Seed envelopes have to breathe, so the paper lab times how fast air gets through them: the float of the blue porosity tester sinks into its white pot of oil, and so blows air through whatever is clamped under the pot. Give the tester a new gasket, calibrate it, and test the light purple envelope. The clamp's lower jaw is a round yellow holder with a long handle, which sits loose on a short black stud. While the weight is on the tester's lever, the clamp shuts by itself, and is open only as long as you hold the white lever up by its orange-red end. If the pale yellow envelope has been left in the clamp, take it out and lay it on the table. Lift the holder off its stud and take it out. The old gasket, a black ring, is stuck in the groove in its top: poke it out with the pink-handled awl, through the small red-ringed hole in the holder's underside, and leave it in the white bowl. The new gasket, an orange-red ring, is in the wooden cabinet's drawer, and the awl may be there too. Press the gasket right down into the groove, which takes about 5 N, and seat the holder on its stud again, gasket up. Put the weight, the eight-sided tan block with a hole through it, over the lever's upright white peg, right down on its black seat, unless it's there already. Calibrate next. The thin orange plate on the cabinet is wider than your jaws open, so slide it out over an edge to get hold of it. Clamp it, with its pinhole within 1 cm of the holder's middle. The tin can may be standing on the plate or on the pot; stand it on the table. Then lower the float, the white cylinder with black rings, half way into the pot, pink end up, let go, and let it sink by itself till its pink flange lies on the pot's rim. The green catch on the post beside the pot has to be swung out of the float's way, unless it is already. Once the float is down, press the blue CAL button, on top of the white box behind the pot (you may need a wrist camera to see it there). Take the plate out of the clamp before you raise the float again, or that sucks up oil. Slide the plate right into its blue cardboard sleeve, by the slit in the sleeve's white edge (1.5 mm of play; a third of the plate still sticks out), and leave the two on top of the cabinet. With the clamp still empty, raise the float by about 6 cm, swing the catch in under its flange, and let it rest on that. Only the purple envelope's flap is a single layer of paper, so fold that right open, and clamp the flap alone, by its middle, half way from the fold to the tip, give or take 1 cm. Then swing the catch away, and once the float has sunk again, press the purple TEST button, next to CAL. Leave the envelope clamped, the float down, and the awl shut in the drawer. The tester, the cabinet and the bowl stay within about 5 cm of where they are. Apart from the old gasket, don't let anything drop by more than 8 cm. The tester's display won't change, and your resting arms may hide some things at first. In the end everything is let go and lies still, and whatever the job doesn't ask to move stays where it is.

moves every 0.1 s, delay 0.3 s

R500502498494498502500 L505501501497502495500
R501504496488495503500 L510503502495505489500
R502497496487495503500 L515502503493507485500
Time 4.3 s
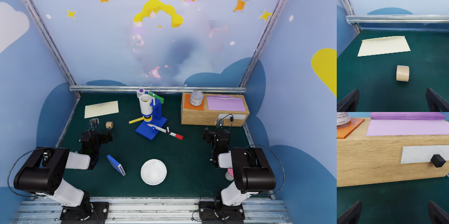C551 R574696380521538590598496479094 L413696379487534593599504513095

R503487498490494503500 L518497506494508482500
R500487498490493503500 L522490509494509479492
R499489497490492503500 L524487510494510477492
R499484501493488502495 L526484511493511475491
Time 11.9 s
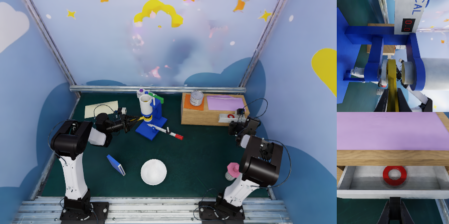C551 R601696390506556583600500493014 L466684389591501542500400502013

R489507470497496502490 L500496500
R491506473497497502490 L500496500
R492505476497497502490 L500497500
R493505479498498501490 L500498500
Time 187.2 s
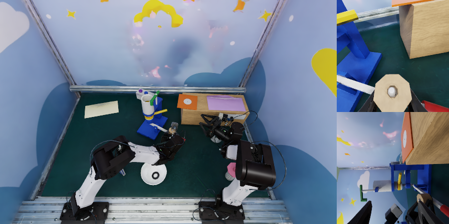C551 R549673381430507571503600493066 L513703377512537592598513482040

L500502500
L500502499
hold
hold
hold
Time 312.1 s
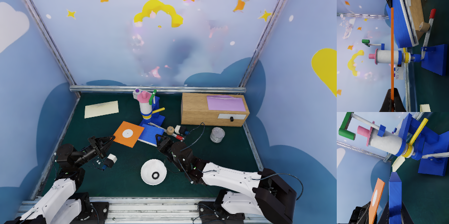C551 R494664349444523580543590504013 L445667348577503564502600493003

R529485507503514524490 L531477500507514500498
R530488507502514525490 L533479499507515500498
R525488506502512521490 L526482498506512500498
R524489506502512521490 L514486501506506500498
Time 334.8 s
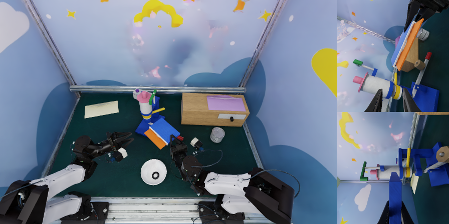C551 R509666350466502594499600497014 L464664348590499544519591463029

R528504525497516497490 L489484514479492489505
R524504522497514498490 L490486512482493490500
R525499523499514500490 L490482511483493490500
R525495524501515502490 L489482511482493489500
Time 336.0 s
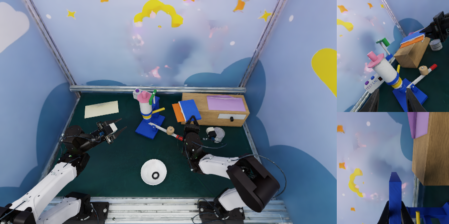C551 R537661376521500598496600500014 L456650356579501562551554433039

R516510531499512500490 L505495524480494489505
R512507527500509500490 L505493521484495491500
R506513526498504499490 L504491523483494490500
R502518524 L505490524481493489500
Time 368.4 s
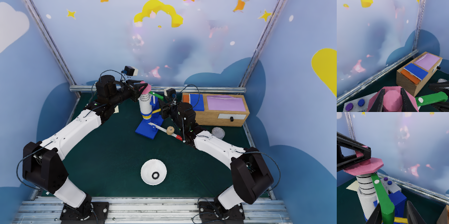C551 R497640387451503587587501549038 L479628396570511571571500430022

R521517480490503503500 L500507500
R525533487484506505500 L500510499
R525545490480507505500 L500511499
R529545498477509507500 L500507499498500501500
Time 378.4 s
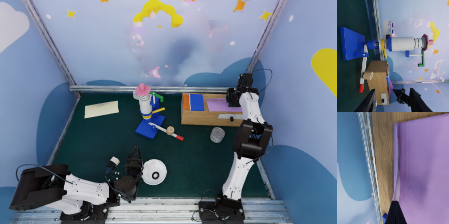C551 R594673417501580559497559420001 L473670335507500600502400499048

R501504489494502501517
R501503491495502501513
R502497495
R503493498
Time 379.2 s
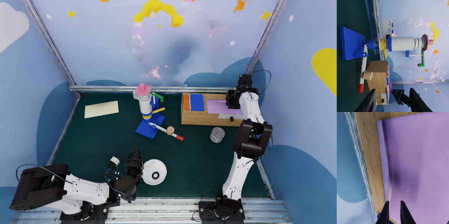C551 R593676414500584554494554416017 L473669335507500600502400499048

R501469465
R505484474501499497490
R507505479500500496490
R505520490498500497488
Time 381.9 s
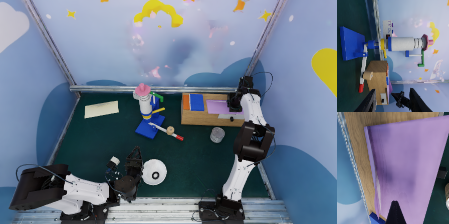C551 R594676408502587549494549413000 L473669335507500600502400499048

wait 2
R497508503501499502500
R494516506502499504500
R492517510504499504500
R492511515506499504500
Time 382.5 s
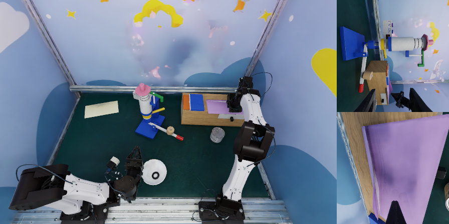C551 R594677408502587549494549413000 L473669335507500600502400499048

R493508515506500504500
R494509514504500503500
R497507516503501502500
R499502520
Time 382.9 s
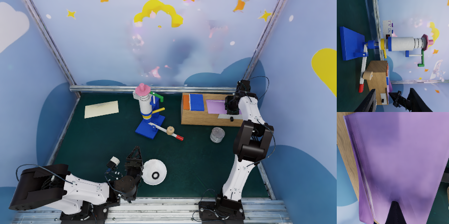C551 R592682409499586550493550414000 L473669335507500600502400499048

R501506514497501500500
R502511506492501500500
R503511501491502499500
R503512501491502499500
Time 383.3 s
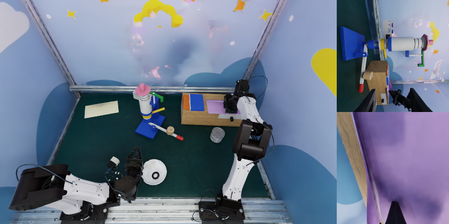C551 R591682413498584554492554416000 L473669335507500600502400499048

R504512502492502499500
R503512503492501499500
R503512503492501499500
R503512504492501499500
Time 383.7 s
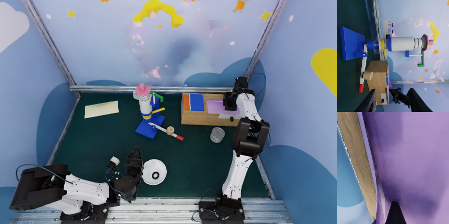C551 R591682416497586551492551414000 L473669335507500600502400499048

R503511503493501499516
R503509503494501499516
R502508502494501499528
R502510501493502499517
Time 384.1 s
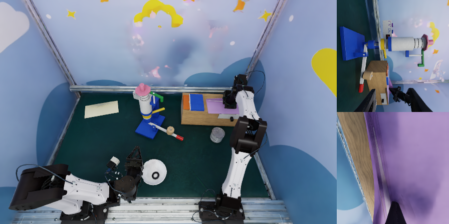C551 R591682419497587549492549413002 L473669335507500600502400499048

R502510501493502499525
R502511500493502499517
R503509503494501499523
R503509505495501499515
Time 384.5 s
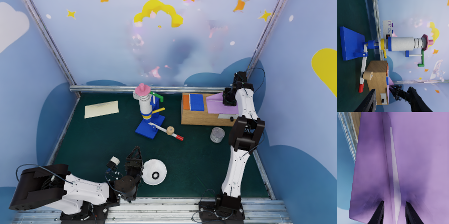C551 R591680422498587550492549413034 L473669335507500600502400499048

R504507508498499498508
R505506509500497496500
R504506506500497496500
R504506504500498496500
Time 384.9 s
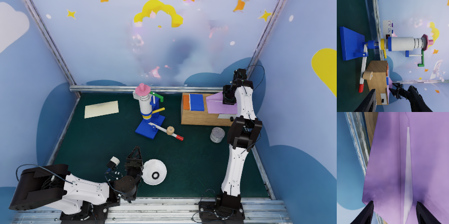C551 R591678426498586550492550414061 L473669335507500600502400499048

R504491507507499498481
R505475511514500500481
R502477520517499501472
R499479531520499502482
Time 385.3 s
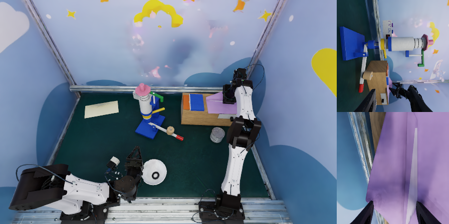C551 R592678427499586551493551414061 L473669335507500600502400499048

R498483530519499501487
R500487522515500500495
R500487515513500499500
R500483512512500499500
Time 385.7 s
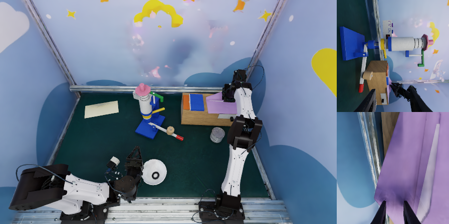C551 R591678430498581558494558419026 L473669335507500600502400499048

R499495507507500499500
R499508504503500500500
R503507503501500497500
R507506503500501495500
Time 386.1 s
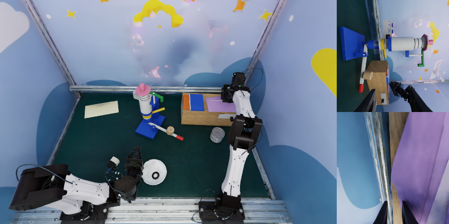C551 R591680435498575566493566425021 L473669335507500600502400499048

R506506501499500495500
R505505501499500496500
R507490498504500496500
R508475494509500497500
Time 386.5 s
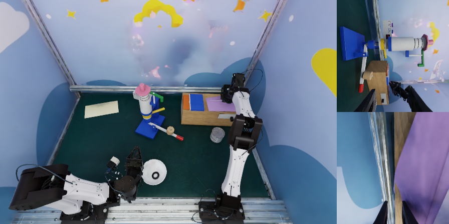C551 R591680436498573568493568427021 L473669335507500600502400499048

R509461490514499497506
R510447489518499498506
R512442483521497496507
R513442476523496494500
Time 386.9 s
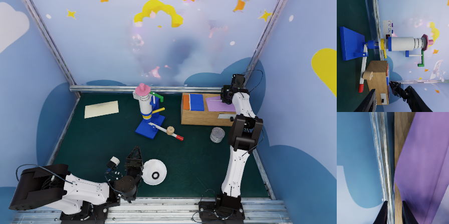C551 R591680435498572570494569428022 L473669335507500600502400499048

R512454469522496494500
R511461470522495494500
R510467471521495495500
R510470474521496496500
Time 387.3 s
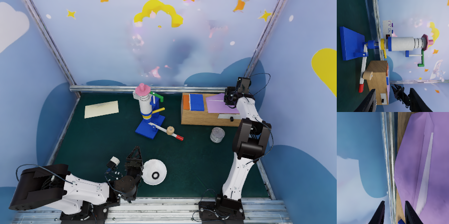C551 R593673428498565576495576435029 L473669335507500600502400499048

R508470483518496496500
R507472488515497496500
R507476490512498496500
R507483487508499496500
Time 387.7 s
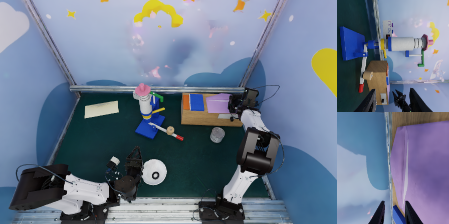C551 R595670414497554584496584446029 L473669335507500600502400499048

R508486488507500496500
R507485491506500496500
R507485492506500496500
R507485493506500496500
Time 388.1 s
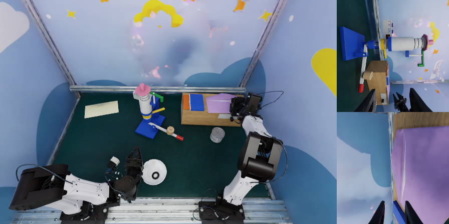C551 R596669409496549587496587451029 L473669335507500600502400499048

R507486492506500496500
R507486493506500497500
R505485497505500497500
R504485501505500497500
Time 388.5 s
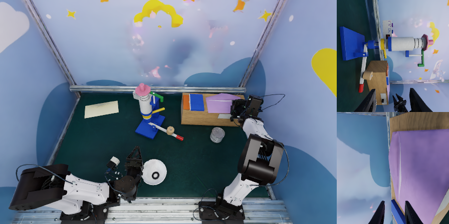C551 R596670406497549587496587451029 L473669335507500600502400499048

R504484502505500497500
R504484502505500497500
R504484502505500497500
R504484502505500497500
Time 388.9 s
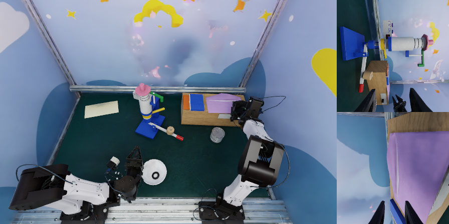C551 R597670405497549587495587451029 L473669335507500600502400499048

R504484502505500497500
R504485502505500497500
R504486502504500497500
R503490501503500498500
R502494501
R501496501
R501497501
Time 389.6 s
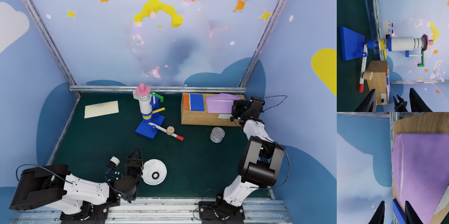C551 R597667405498546589497589454029 L473669335507500600502400499048

R501498501
R500498501
hold
hold
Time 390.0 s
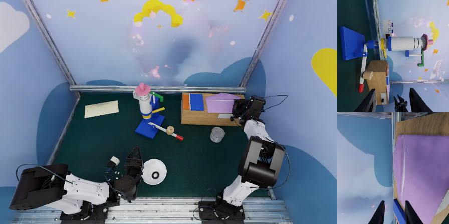C551 R598666405498545589497589455029 L473669335507500600502400499048

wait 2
R502493498508499498500
R505484496516499497500
R506486490518500497500
R506492485517500497500
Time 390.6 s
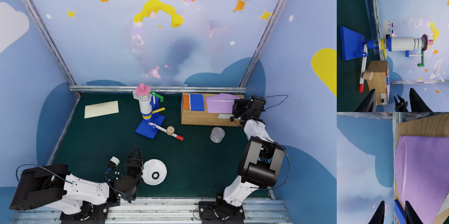C551 R598666406498544590498590456029 L473669335507500600502400499048

R504498483515500499500
R504503482513501500500
R504505482512501501500
R503506482511501501500
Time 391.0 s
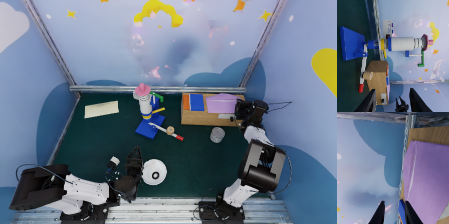C551 R600662403500532595501595468029 L473669335507500600502400499048

R504513485508500502500
R504520488506500503500
R503520490505500503500
R502523492504500504500
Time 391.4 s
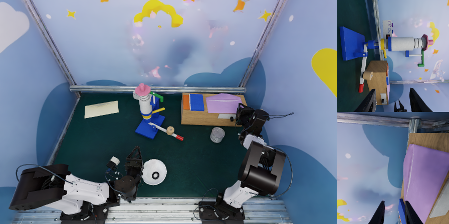C551 R602664398501521598502598479029 L473669335507500600502400499048

R501523493503500504500
R502521494504500503500
R502520494504500503500
R501521495503500503500
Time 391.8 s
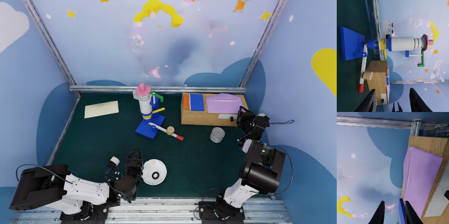C551 R603667394502513599502599487029 L473669335507500600502400499048

R501520495503500504500
R500519495503500504500
R501520495503500504500
R501521495502500503500
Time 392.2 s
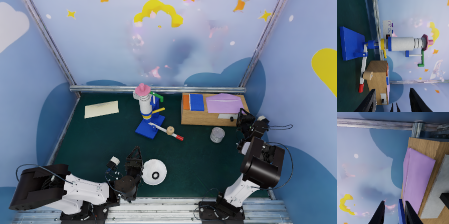C551 R604669393502507600503600493029 L473669335507500600502400499048

R501522495502500503495
R501522494502500504495
R501524495500500504500
R501526496499501505500
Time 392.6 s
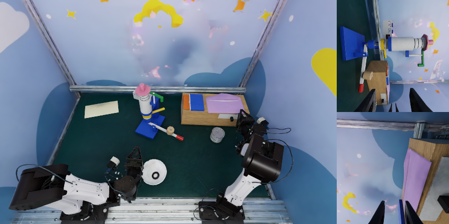C551 R605671393502502600503600498029 L473669335507500600502400499048

R501525499498501505500
R500525502497501505500
R499523503496501505500
R499520505496501505500
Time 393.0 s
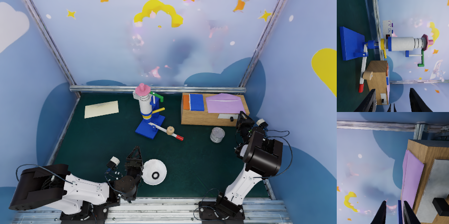C551 R606674393502499600503600501025 L473669335507500600502400499048

R500517505497501504500
R499518502496500505500
R498521498495500505500
R498520497495500505500
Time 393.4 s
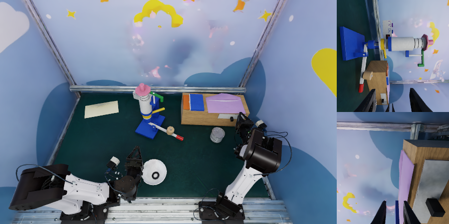C551 R606677394502500600502600500025 L473669335507500600502400499048

R498519497495500505500
R498520497495500505500
R498519498495500505500
R498519498495500505500
R498519498495500505500
R498519498495501505500
R498516497496501504500
R499510498497501503500
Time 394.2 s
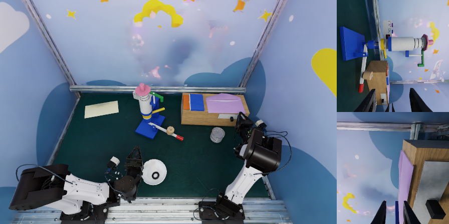C551 R606678394502500600501600500025 L473669335507500600502400499048

R499504500
hold
hold
hold
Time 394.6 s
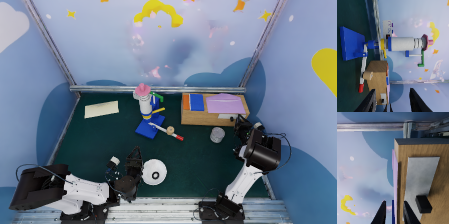C551 R606682393502504600497600496025 L473669335507500600502400499048

hold
hold
hold
R502505506498501500494
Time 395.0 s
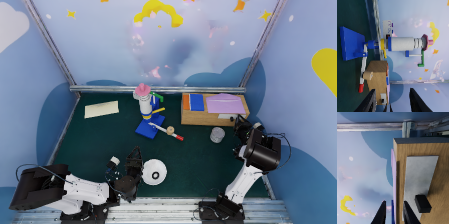C551 R606682394502505600496600495025 L473669335507500600502400499048

R503511512496502501494
R503513517496502502492
R502511519496501501495
R502504517
